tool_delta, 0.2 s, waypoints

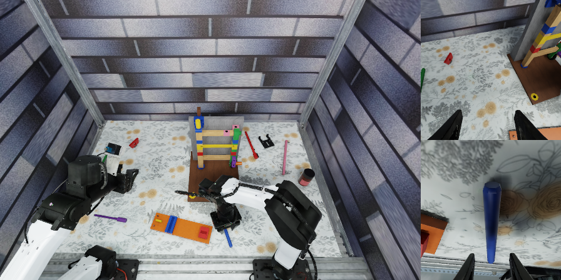R 63 844 255, 8 96 -26, 95 0 31, 41. L -279 613 380, 24 57 79, 95 0 -30, 60. Camera 875, 0 77 64, 100 0 0

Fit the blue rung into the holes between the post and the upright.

R503498509501502502501 L500500500499500500501
